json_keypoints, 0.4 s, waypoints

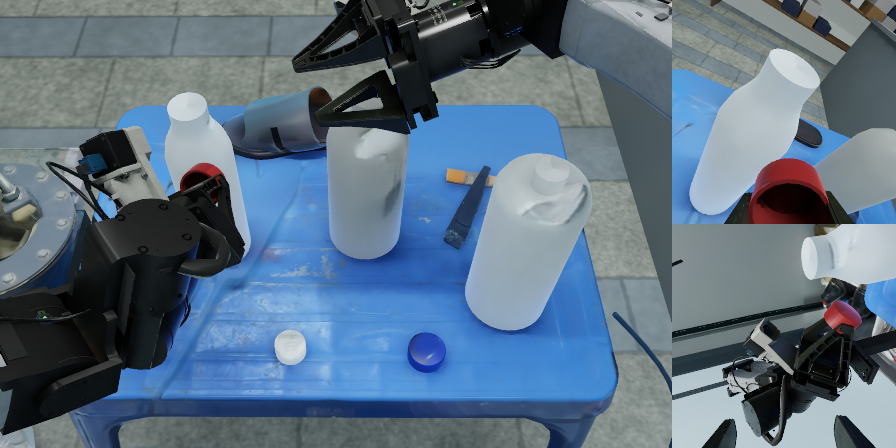R 305 28 315, -24 93 -26, -5 -28 -96, 59. L 278 140 208, 95 -12 -29, 4 -88 48, 39. Camera -123 4 722, 58 2 -81, 1 -100 -1
{"right": {"points": [333.8, -83.7, 346.3, 307.1, 39.6, 352.3, 302.9, 17.3, 277.1]}, "left": {"points": [164.0, 154.3, 242.7, 279.2, 114.6, 222.4, 277.0, 166.1, 194.0]}}

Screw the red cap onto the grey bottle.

{"right": {"points": [333.1, -84.2, 345.9, 306.2, 39.1, 352.2, 302.5, 17.0, 276.8]}, "left": {"points": [160.1, 130.2, 259.8, 276.9, 101.2, 261.9, 279.9, 119.5, 254.5]}}
